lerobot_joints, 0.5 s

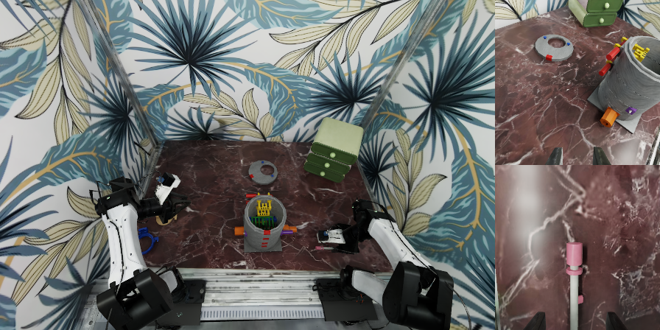R joints -14 66 34 -61 -17 -103, 149 -292 55, 1 29 -96, 100 -2 0, 44. L joints 29 67 63 -77 60 69, 238 266 254, 45 -74 -50, -78 -60 19, 22. Camera -99 68 890, 61 -2 -79, -1 -100 2
{"right_j1.pos": -13.5, "right_j2.pos": 65.5, "right_j3.pos": 33.9, "right_j4.pos": -61.0, "right_j5.pos": -16.8, "right_j6.pos": -102.9, "right_grip.pos": 49, "left_j1.pos": 28.8, "left_j2.pos": 67.3, "left_j3.pos": 63.2, "left_j4.pos": -77.4, "left_j5.pos": 60.2, "left_j6.pos": 69.0, "left_grip.pos": 24}

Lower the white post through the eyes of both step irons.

{"right_j1.pos": -10.1, "right_j2.pos": 67.5, "right_j3.pos": 28.6, "right_j4.pos": -52.7, "right_j5.pos": -17.6, "right_j6.pos": -98.5, "right_grip.pos": 51, "left_j1.pos": 28.8, "left_j2.pos": 67.3, "left_j3.pos": 63.2, "left_j4.pos": -77.4, "left_j5.pos": 60.2, "left_j6.pos": 69.0, "left_grip.pos": 24}
